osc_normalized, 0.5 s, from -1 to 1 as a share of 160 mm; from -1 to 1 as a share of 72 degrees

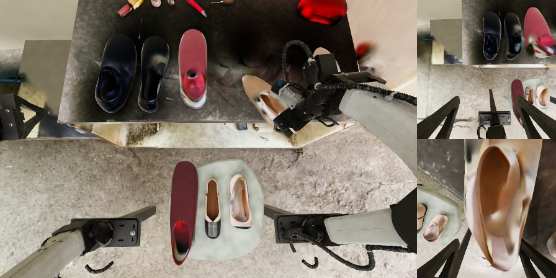R 334 -262 54, 7 9 -99, 63 -78 -3, 93. L 266 350 314, 46 0 -89, -1 -100 -1, 94. Camera 135 2 638, 23 -1 -97, -2 -100 1

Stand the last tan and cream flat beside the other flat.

[0.006, 0.006, -0.132, -0.006, -0.001, 0.000, -0.98, -0.004, -0.005, 0.009, 0.003, -0.003, -0.002, -0.99]
